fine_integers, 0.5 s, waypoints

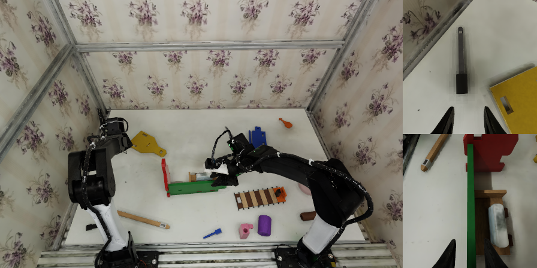R 263 0 97, -5 70 -71, 100 6 -1, 33. L 467 425 65, 54 33 -78, 56 -83 3, 36. Camera -149 59 875, 64 -2 -77, -2 -100 0
26326,-2,9707,-17057,-18090,-6894,3337,46677,42541,6458,-26831,-8447,-9693,3580

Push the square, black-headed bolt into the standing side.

26373,14,9720,-17082,-18255,-6925,3266,46924,43778,6312,-26095,-8523,-10012,3556
